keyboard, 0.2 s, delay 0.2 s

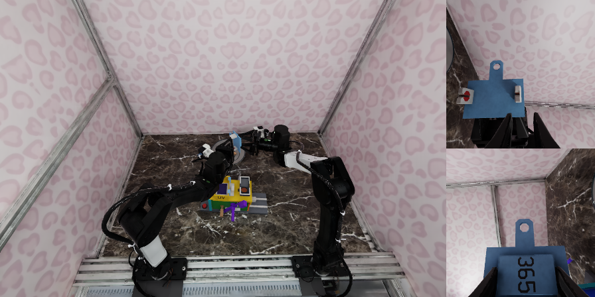R 79 657 619, -95 9 29, 6 99 -8, 56. L 28 611 563, 30 2 95, -7 -100 4, 25. Camera 874, 0 75 66, 100 0 0

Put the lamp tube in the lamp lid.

R> x40 L> a9 f12 w2 k1 q1 j9 z7
